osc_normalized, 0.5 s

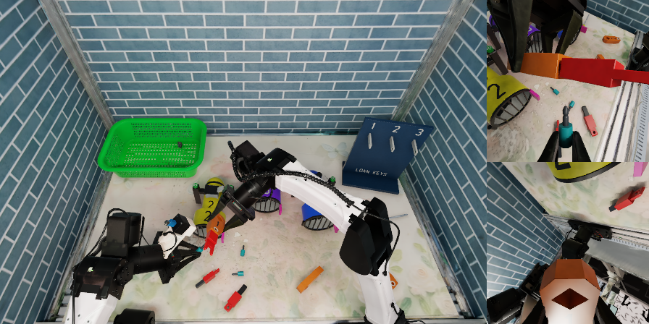R 231 111 212, -46 71 -53, -48 -70 -53, 40. L 159 164 205, 33 -76 -56, -85 -50 18, 12. Camera -106 45 886, 63 0 -78, -1 -100 0

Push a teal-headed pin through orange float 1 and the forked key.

[-0.001, 0.010, -0.024, 0.010, 0.045, 0.022, 1.00, 0.013, -0.018, 0.011, 0.004, -0.007, -0.008, 1.00]
